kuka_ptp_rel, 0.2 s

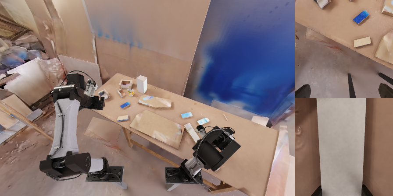R joints -54 88 41 -41 -20 -75, 184 -377 16, 30 19 -94, 37 -93 -7, 46. L joints 11 77 99 -83 6 12, 282 275 312, 47 0 -88, -3 -100 -2, 92. Camera -129 -34 835, 66 2 -75, 2 -100 -1

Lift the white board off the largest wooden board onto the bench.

R: PTP_REL {A1 0.05, A2 -0.12, A3 -0.15, A4 0.21, A5 0.01, A6 0.17}
R: GRIP(41.0)
